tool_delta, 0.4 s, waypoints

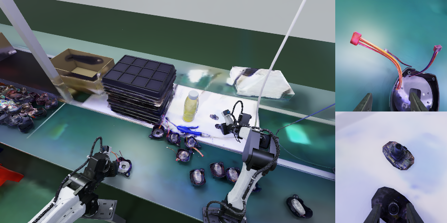R 383 819 585, -27 68 69, 93 0 36, 33. L -261 804 311, 16 76 63, 98 -19 -3, 49. Camera 844, 2 76 65, 100 -3 0

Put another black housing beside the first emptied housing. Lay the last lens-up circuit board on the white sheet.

R519465455500499500501 L550537473498504504545
